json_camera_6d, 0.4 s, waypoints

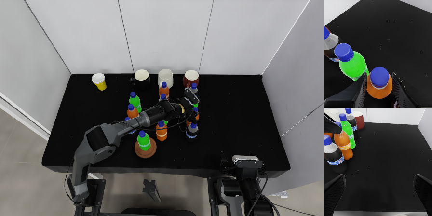R 286 182 718, 6 -49 87, 100 -1 -8, 99. L 148 13 876, 61 2 79, 55 70 -45, 35. Camera 912, -2 -52 -85
{"right": {"position": [0.286, 0.182, 0.718], "rotation": [-0.046, -0.869, -0.492, 0.997, -0.009, -0.077], "gripper": 0.099}, "left": {"position": [0.148, 0.013, 0.876], "rotation": [0.566, -0.711, -0.416, 0.554, 0.703, -0.447], "gripper": 0.035}}

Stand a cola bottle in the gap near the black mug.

{"right": {"position": [0.286, 0.182, 0.718], "rotation": [-0.046, -0.870, -0.492, 0.997, -0.009, -0.078], "gripper": 0.099}, "left": {"position": [0.141, -0.005, 0.852], "rotation": [0.621, -0.709, -0.334, 0.564, 0.700, -0.438], "gripper": 0.052}}
